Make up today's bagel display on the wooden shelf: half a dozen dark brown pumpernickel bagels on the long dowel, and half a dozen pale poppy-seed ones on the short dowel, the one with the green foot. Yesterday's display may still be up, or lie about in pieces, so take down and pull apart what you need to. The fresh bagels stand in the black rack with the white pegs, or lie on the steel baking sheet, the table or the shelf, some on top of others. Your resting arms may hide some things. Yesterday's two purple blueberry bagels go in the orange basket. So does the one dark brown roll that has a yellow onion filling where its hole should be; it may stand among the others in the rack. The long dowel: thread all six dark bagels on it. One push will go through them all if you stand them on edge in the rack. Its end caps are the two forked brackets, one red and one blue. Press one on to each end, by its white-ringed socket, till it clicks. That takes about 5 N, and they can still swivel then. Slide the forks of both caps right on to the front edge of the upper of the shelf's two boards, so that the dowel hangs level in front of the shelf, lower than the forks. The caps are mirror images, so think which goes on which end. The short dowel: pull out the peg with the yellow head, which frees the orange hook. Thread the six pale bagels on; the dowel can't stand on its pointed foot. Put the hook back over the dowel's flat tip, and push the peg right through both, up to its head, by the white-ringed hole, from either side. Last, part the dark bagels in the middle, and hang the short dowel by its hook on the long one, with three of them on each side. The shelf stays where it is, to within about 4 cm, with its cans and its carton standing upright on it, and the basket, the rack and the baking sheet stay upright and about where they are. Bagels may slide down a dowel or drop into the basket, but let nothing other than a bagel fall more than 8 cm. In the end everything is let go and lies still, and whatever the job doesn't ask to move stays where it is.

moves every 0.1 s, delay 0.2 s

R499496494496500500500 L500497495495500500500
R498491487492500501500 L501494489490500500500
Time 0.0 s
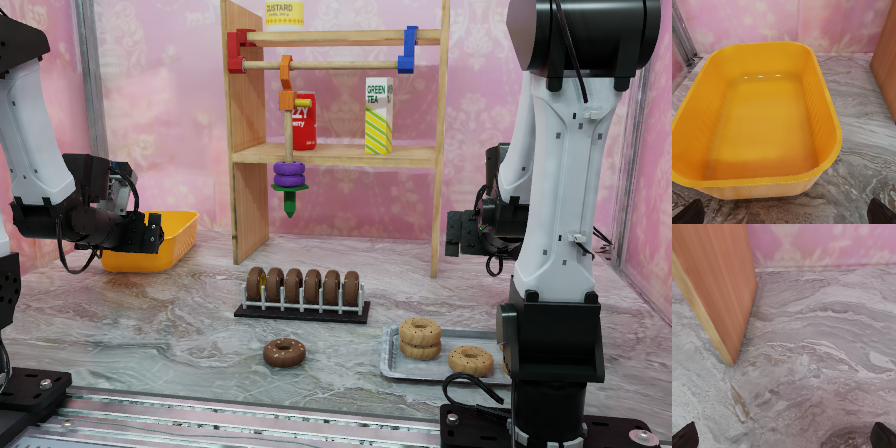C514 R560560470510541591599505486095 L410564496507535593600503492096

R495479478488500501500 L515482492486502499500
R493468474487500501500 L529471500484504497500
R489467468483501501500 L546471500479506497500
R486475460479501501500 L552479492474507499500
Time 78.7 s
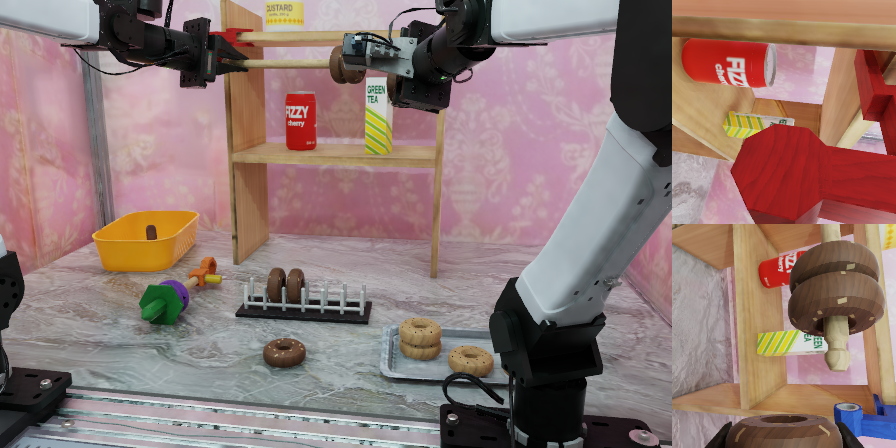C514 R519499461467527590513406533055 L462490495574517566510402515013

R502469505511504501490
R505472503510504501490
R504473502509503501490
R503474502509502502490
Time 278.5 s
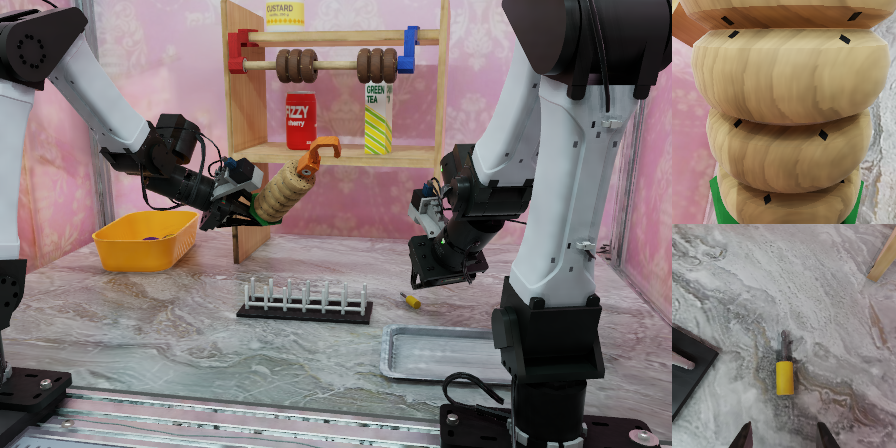C514 R532574458475570567594500535029 L469555492585543529491566426020

R492513527504499500500
R492507527504499500500
R494501521504499500500
R496499514503499499500
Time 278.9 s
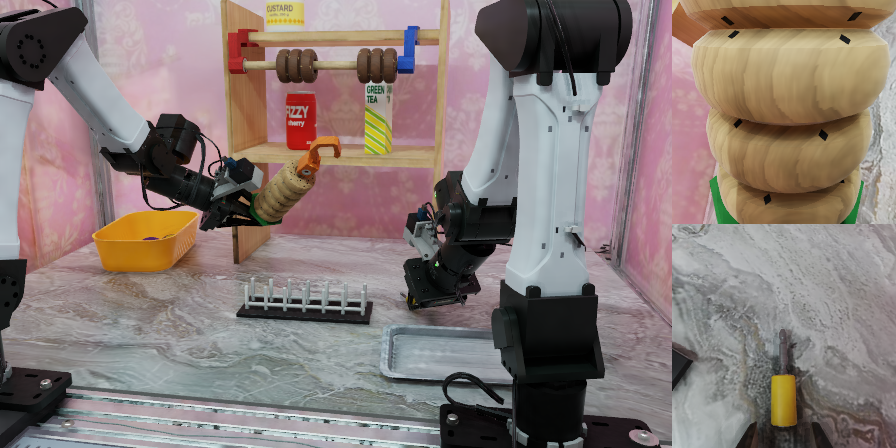C514 R531583462474571566594501535029 L469555492585543529492566426020

R498498508
R498499507
R498499506
R498499506
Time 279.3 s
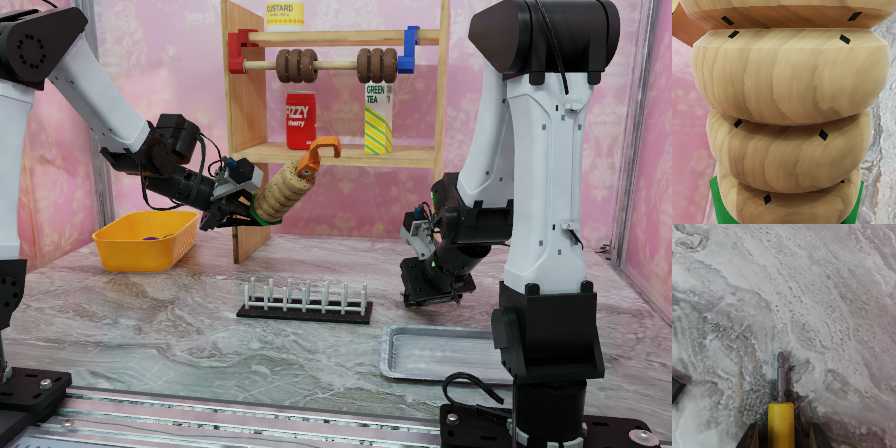C514 R531583464474570567593501536029 L469555492585543529491566426020

R499500505
R500501503
R501502500
hold
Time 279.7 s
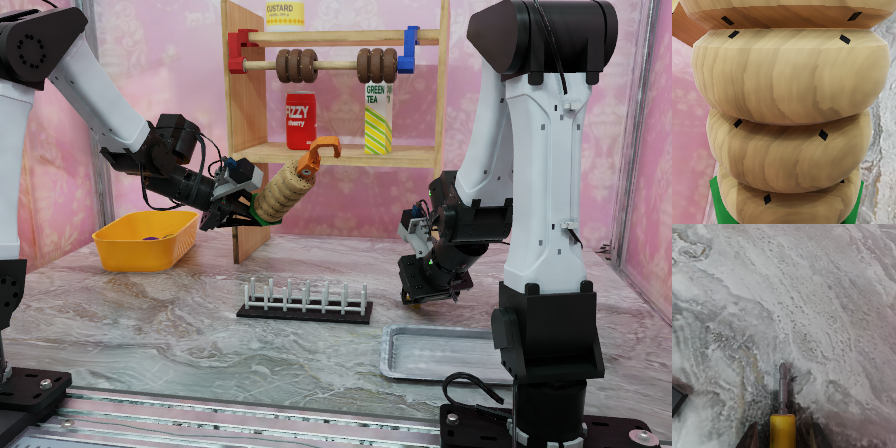C514 R530582466473569567593500536029 L469555492585543529491566426020

hold
hold
R500501500500500500478
R500501500500500500478
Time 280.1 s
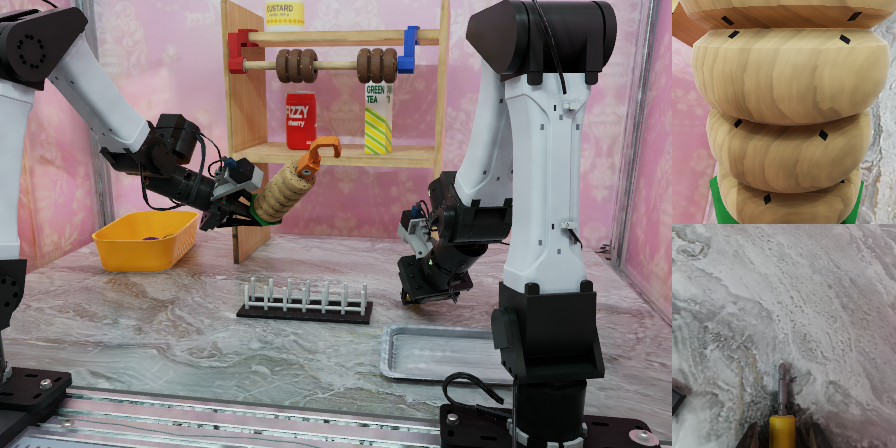C514 R530582466474569567593500536029 L469555492585543529491566426020

R500501500500500500490
R500500499500500500494
R500500499500500500494
R500500499500500500494
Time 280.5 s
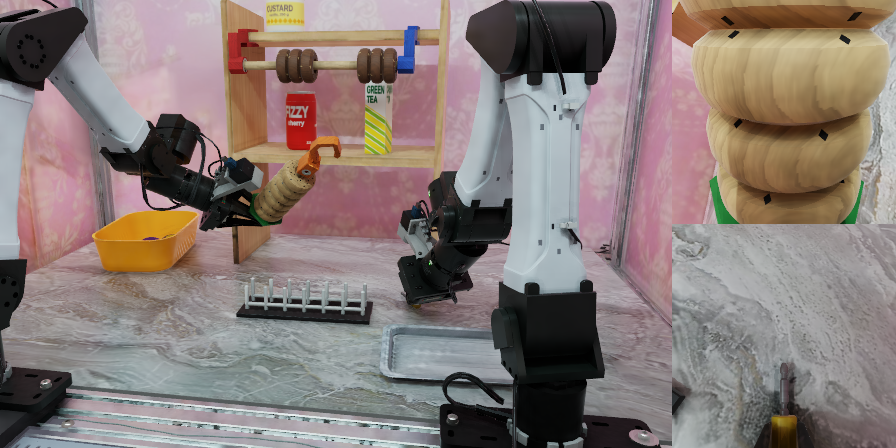C514 R530582466474569567593500536013 L469555492585543529491566426020

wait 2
R501493496497500500490
R501485492494501500490
R501473490490504505490
R501462491488507509490
R502451491483515518490
R503446486477521526490
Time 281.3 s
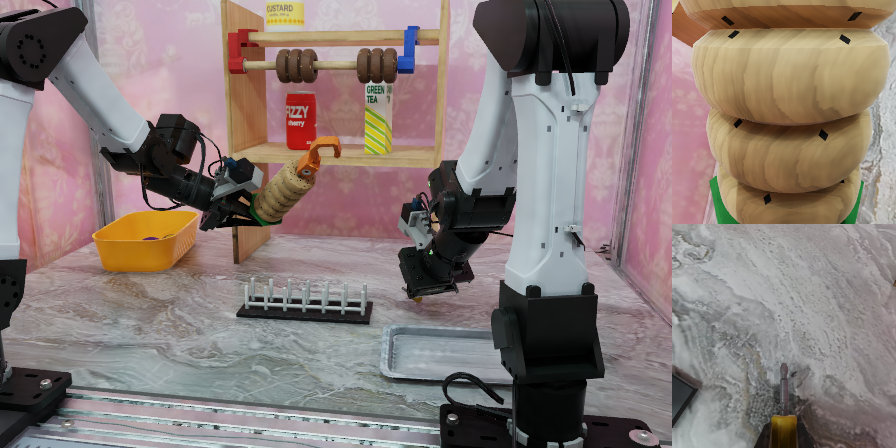C514 R530575465474571565594503534013 L469555492585543529491566426020

R506442477472526531490
R507440468470528533490
R505442457468528533490 L511507490486500501490
R503443449468527532490 L522513481472501502490
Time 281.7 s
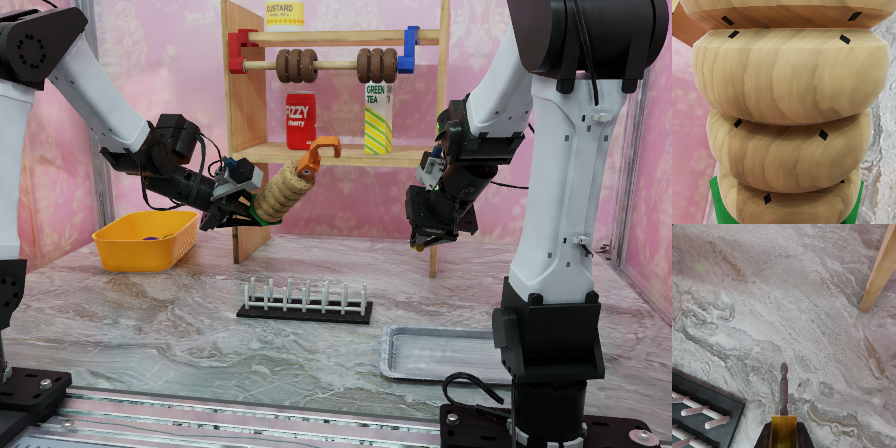C514 R532554466470573561595529512013 L469555492585543529491566426020

R501445443469526531490 L538513470460503504490
R499446439470526530490 L550508461454504505490
R498452441474523527490 L551504451451503508490
R497457445477520524490 L548503443448502511490
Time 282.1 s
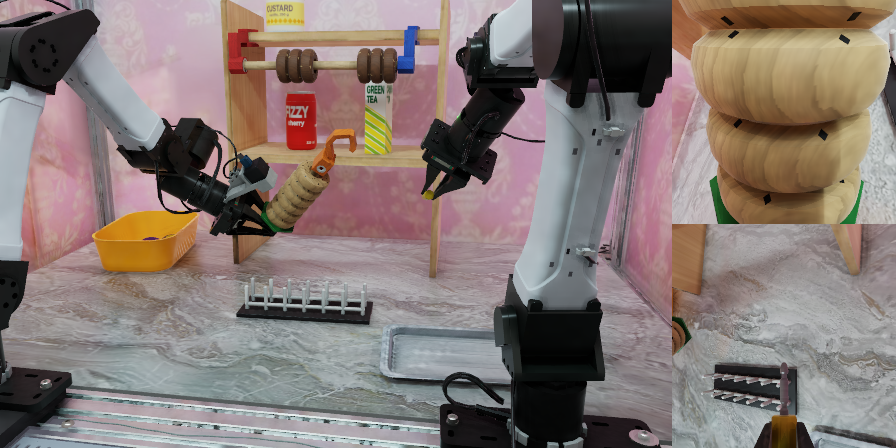C514 R534533456463576554582554480013 L479559486584553512488541409020

R496468455482515518490 L541502437448501516490
R496476465486511514490 L536501433448501520490
R496486475490507510490 L529497434454501521490
R498492483493505507490 L525494436459501521490
